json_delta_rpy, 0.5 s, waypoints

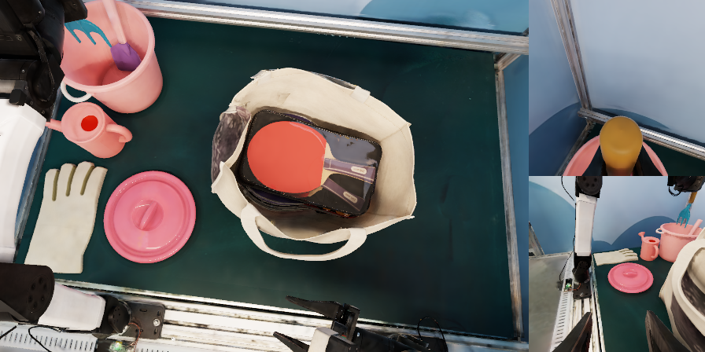R 75 -44 267, 25 95 -18, 97 -26 0, 50. L 555 394 363, 91 32 -24, 34 -94 2, 21. Camera 150 7 803, 25 2 -97, 11 -99 1

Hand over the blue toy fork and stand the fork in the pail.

{"right": {"position": {"x": 0.0, "y": 0.0, "z": 0.3}, "grip": 0.52}, "left": {"position": {"x": 43.6, "y": 25.6, "z": -105.9}, "rotation": {"roll": -4.4, "pitch": 12.3, "yaw": 6.9}, "grip": 0.00}}
